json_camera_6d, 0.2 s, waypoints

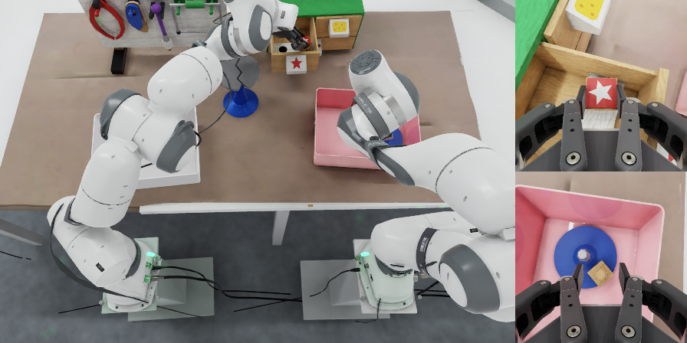R 378 -128 1094, 43 31 85, 7 92 -38, 46. L 147 -425 1205, 61 10 78, 33 87 -36, 38. Camera 1110, -1 -38 -92
{"right": {"position": [0.378, -0.128, 1.094], "rotation": [0.898, -0.224, -0.378, 0.071, 0.923, -0.378], "gripper": 0.046}, "left": {"position": [0.147, -0.425, 1.205], "rotation": [0.720, -0.477, -0.504, 0.325, 0.874, -0.362], "gripper": 0.038}}

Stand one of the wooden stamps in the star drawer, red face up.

{"right": {"position": [0.378, -0.128, 1.094], "rotation": [0.898, -0.223, -0.378, 0.070, 0.923, -0.378], "gripper": 0.046}, "left": {"position": [0.146, -0.424, 1.204], "rotation": [0.725, -0.480, -0.494, 0.326, 0.871, -0.367], "gripper": 0.054}}
